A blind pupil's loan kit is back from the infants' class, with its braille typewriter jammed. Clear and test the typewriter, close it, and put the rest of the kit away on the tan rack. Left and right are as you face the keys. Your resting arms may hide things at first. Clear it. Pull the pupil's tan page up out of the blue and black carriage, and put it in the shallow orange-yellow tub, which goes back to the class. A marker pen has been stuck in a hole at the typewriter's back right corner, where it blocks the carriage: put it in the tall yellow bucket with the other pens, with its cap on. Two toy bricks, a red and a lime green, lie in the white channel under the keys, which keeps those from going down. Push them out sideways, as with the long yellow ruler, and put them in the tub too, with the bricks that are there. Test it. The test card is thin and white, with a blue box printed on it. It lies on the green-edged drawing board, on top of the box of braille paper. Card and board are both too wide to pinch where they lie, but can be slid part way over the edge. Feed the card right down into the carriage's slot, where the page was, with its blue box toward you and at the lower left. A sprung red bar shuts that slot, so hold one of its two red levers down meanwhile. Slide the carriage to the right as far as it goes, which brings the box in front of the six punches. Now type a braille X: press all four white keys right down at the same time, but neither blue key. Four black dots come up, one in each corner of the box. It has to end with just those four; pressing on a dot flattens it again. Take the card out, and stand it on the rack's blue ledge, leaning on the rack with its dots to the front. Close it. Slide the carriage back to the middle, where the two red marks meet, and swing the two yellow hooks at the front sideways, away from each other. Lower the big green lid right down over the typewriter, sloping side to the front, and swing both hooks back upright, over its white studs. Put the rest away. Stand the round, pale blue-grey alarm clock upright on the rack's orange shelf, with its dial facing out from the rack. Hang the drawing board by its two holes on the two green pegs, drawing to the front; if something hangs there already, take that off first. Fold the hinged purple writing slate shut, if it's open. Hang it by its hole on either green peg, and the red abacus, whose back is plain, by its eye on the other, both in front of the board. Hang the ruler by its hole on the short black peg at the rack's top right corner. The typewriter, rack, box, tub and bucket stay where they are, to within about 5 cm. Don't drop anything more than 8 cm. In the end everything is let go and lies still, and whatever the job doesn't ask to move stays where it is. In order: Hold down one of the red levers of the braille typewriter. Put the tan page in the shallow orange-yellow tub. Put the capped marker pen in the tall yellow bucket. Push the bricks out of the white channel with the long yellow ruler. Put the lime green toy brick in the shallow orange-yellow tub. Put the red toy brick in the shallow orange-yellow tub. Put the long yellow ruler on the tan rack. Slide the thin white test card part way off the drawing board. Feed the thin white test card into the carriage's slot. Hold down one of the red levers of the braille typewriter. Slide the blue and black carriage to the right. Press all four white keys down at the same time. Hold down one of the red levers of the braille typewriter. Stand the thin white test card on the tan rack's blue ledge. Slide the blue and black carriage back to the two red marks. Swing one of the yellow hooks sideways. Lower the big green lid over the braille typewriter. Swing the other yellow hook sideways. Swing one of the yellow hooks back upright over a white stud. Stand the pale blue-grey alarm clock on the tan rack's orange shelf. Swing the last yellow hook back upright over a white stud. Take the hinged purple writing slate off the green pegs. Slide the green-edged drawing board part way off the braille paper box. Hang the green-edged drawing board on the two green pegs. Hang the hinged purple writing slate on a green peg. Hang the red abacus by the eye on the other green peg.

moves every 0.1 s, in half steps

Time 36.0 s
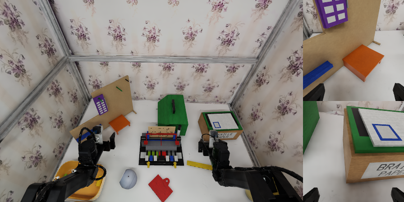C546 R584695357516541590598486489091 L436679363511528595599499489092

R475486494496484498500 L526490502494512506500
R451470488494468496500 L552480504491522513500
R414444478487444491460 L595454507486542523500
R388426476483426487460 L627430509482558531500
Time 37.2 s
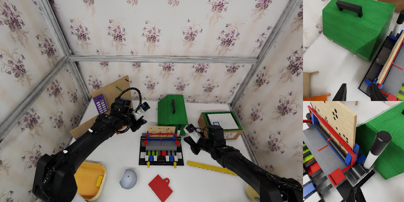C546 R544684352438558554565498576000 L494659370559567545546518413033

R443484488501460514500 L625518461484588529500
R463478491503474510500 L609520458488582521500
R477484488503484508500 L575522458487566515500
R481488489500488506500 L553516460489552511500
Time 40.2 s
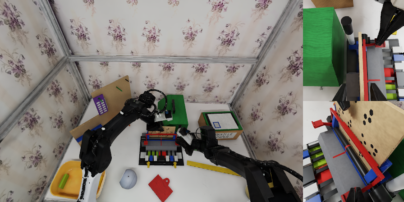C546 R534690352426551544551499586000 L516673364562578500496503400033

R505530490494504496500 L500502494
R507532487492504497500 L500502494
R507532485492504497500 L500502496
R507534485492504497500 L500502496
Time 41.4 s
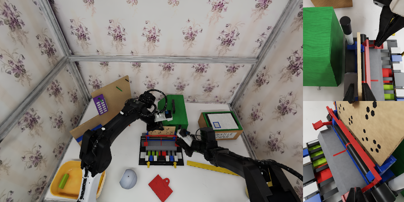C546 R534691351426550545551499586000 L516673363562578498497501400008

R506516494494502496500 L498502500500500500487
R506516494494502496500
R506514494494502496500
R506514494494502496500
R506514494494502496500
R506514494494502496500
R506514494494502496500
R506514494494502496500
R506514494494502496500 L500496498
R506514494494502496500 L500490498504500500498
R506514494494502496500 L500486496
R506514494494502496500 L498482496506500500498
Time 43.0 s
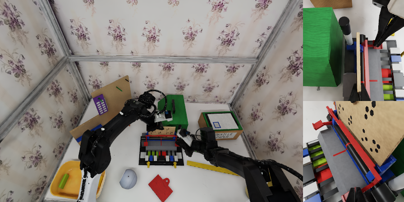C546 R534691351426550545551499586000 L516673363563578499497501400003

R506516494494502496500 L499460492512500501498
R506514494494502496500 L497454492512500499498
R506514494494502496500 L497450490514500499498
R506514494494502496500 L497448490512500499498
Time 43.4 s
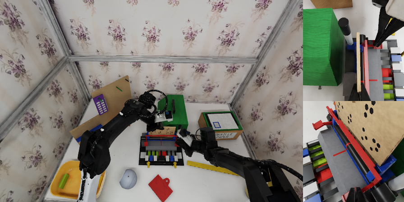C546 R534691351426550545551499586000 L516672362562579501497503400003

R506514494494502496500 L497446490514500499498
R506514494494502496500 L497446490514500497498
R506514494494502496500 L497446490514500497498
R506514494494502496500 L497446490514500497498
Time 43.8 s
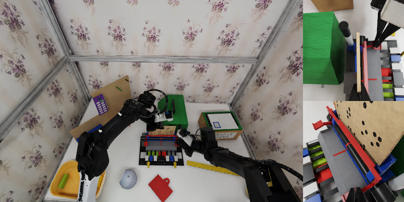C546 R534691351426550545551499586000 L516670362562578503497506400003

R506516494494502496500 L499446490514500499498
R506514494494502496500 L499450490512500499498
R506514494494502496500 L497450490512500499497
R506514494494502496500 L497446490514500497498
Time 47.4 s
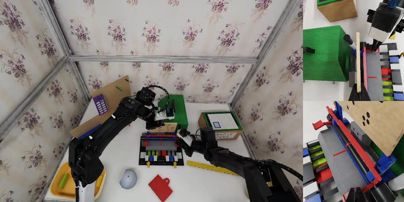C546 R534691351426551545551499586000 L516658359562577512497518402003

R527452484492502495534 L449456464486460507498
R543430481494502494534 L416442452479436512497
R559408512484498479522 L388438444475416514498
R575402541475494464500 L374450445473404514497
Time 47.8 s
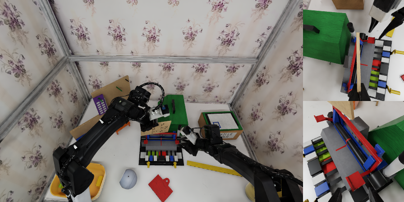C546 R540684351431559541553504584033 L506648353555581522522511403003

R557424570477474458500 L368480450469398516498
R543470569477458458500 L364502452465392519498
R522526532480454467500 L364516454467390520498
R510538505488458479500 L362520452469390520498
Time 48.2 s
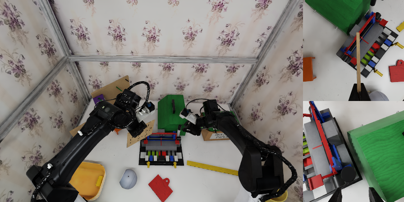C546 R546680366439575525541503591033 L488645345535588532564503423003

R507510485499470490500 L358526446474388522498
R504476496510480497500 L355530443478388524498
R502460506514488501500 L351538437484388525498
R503460510514492503500 L349542435488388529498
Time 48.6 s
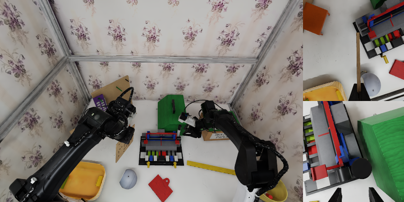C546 R546683364440578517533505594033 L469648337510594534593504463003

R503464512512494503500 L345546433494388531498
R503464512512496505500 L345544435498388530498
R501468512510498505500 L341548434506388532498
R500476506506498506500 L337548436512386533498
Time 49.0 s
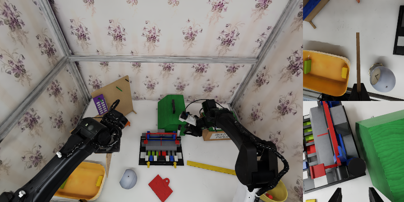C546 R547681365440578518532502595033 L449656327482594529598515512003

R496480502504498506500 L335550436517388535498
R494482500504498506500 L335548438521390535498
R494488498 L337548436525392536498
R496490498 L343546433527396538498
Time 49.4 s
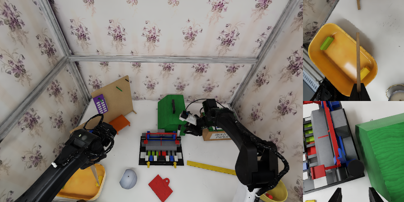C546 R547680365438576519531502595033 L427665318458588519576523561003

R498492498 L361550440523406540498
R500492500 L378554449517416543498
R500494500 L416564470501440542498
L445572488485458539498
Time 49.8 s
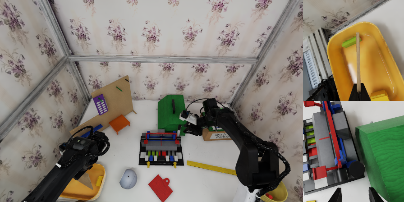C546 R547679365438576519530501595033 L412675311441581503543528586003

L468572504474476534498
L476572506468482532498
L480558503468488528498
L480546501468490528498
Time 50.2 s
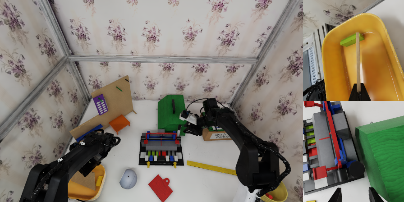C546 R547679365437576519530501595033 L411687314434574486533544583003

L480532499468492526498
L480522501470494524498
R500504500 L482506497479496520497
R502504498 L483500489487496515497
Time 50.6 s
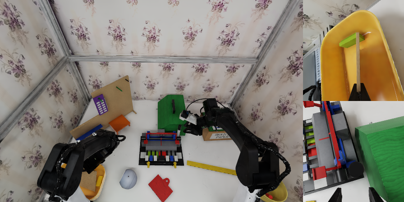C546 R547678365437576520530500595033 L411693316429566475527558576003

R502504498 L485496483491496511498
R500504498 L485494483493496509497
L485494483493496509498
L485494483493496509498
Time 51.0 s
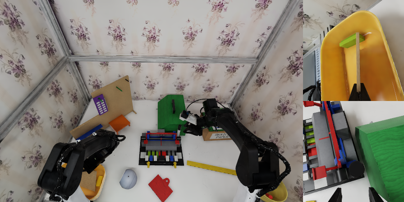C546 R547679365438576519530501595033 L410693316429565474526558577003

L487494485491498509498
L489494485491500509498
L491494485490500507498
L493492486492502505498
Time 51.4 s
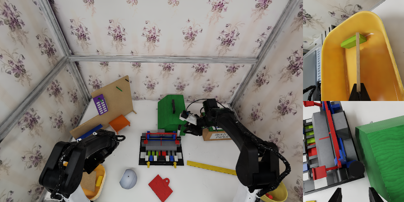C546 R547679365438576519530501595033 L410693316428564473524559577003

L493492488492502505498
L495492490494502502498
L496494494
L498496498
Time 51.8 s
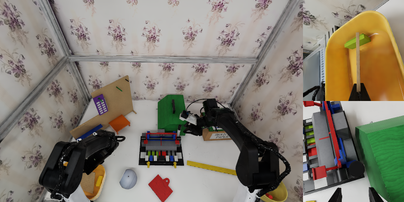C546 R547679365438576519530501595033 L409693314427562471523562575003

hold
hold
hold
hold
R490514505 L500500502500500500518
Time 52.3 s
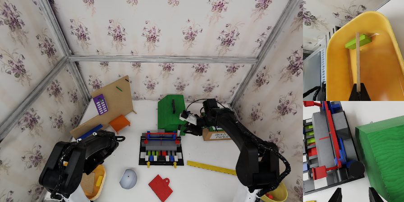C546 R547679365437576520530501595033 L409692314427562471523562575005

R479526510 L500500502500500500518
R469540512 L500500502502500500513
R461552517
R463554517
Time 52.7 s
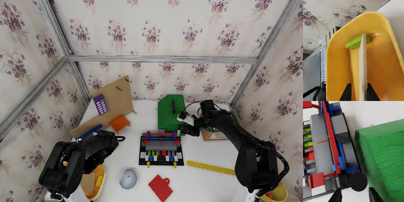C546 R543681366437574521530499595033 L409692314427562471523562575020

R471556518496504498500
R485548517496504496500 L509482513504500500500
R493538513496504496500 L516464525508500499500
R497532510496504496500 L527448538512504495534
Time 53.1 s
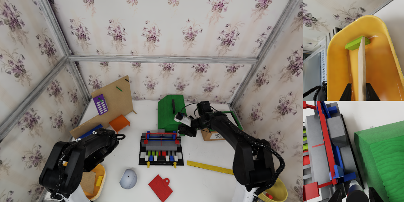C546 R540684368437574522531499595033 L409690317427562472523561576028

R496530506496502496500 L535442540512508493534
R496532504494502496500 L551454534499528480518
R496530502494500496500 L564468529484548467500
R498526502494500496500 L576484524471564456500
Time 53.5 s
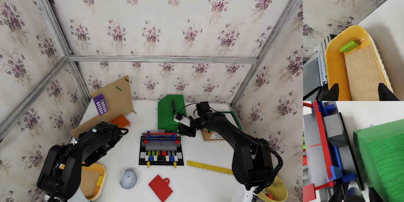C546 R540687368437575521532500595033 L416682323429568484539558572053

R498518502 L584494526466572448500
R500506502 L593502531464578447500
R500496502 L597506539466582442500
R500494502 L604512544470586442500
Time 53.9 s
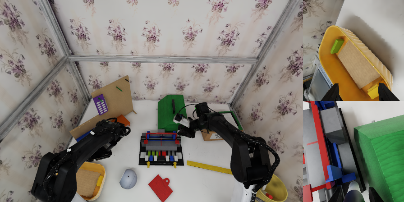C546 R540689368438576520532501595033 L426681327441580493572556540053

R500494502 L606514546472588442500
R500494502 L608516548476592442500
R500494502 L610516552480594441500
R500494502 L610516552486596441500
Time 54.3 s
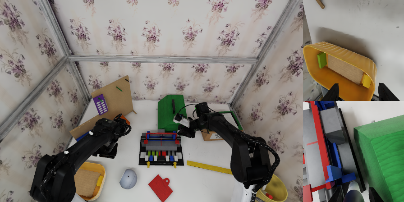C546 R540689368438576520532501595033 L437684331459591497591540497053

R500494502 L612514554490598441500
L614514556496600442500
L615512558500600442500
L617512558506602441500
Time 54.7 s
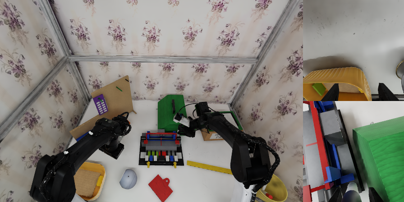C546 R540688369438576521532500595033 L448687334481598501586517453053

L616514556510602443500
L616520552512602443500
L616528548514602443500
L613534542514602443500
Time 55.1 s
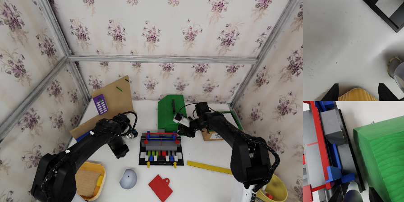C546 R540688368438576520532501595033 L460690338504600503558501418053

L615534542518602443500
L613530540522596440500
L611526536524592440500
L597516531522574446500
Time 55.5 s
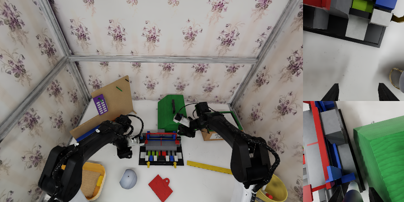C546 R540688368438576520532501595033 L471697339524597499518494402053

L582508530521560452500
L564498527517538463500
L552494524514524469500
L542490521512514475500
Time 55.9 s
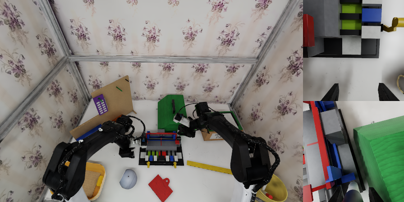C546 R540688368438576520532501595033 L475698340532595497500497400053

L538492519510510477500
L536492519508508479500
L535492517508506479500
L531494516507504481500
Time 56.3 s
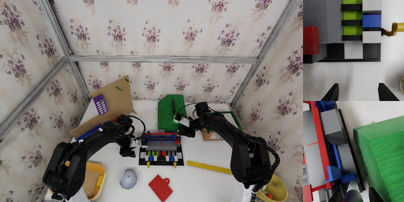C546 R540688368438576520532501595033 L477697341537593498497499400053

L525494512505502486500
L517496509503502490500
L510498505
L504500502
